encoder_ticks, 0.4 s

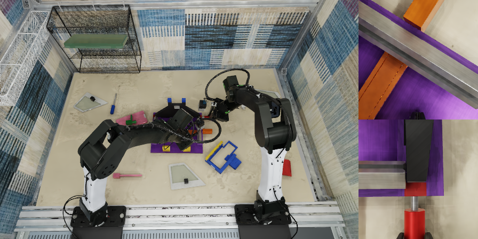R joints 10 125 88 -42 -29 -77, 425 -149 27, 7 51 -86, 100 -3 7, 16. L joints -46 116 71 -16 6 13, 311 -42 22, 24 -41 -88, -87 -50 0, 0. Camera -102 -11 898, 51 1 -86, -1 -100 -2
2158,3465,3046,1576,1716,1177,16,1524,3366,2851,1866,2114,2193,0

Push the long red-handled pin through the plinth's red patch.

2164,3488,3069,1561,1684,1189,0,1523,3374,2848,1845,2106,2189,0
